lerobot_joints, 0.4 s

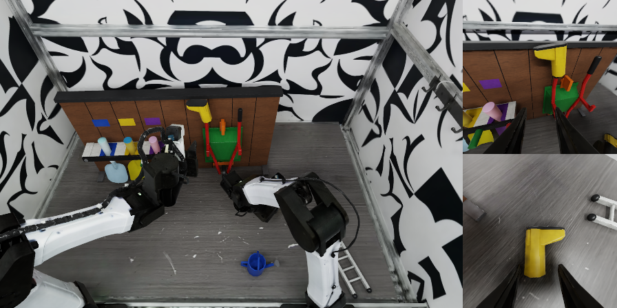R joints 35 113 65 -40 40 84, 338 -203 22, 38 -52 -77, -77 -63 5, 58. L joints -46 85 54 22 -36 -7, 386 56 278, 98 -15 -14, -15 -99 3, 45. Camera -127 -58 870, 63 -2 -78, 0 -100 2
{"right_j1.pos": 35.0, "right_j2.pos": 113.1, "right_j3.pos": 64.9, "right_j4.pos": -40.2, "right_j5.pos": 40.3, "right_j6.pos": 83.6, "right_grip.pos": 61, "left_j1.pos": -46.0, "left_j2.pos": 85.0, "left_j3.pos": 54.3, "left_j4.pos": 22.0, "left_j5.pos": -35.9, "left_j6.pos": -7.4, "left_grip.pos": 47}

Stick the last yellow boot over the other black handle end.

{"right_j1.pos": 30.8, "right_j2.pos": 108.7, "right_j3.pos": 68.9, "right_j4.pos": -45.1, "right_j5.pos": 32.0, "right_j6.pos": 78.8, "right_grip.pos": 62, "left_j1.pos": -47.1, "left_j2.pos": 76.0, "left_j3.pos": 49.3, "left_j4.pos": 6.2, "left_j5.pos": -39.9, "left_j6.pos": -19.1, "left_grip.pos": 48}
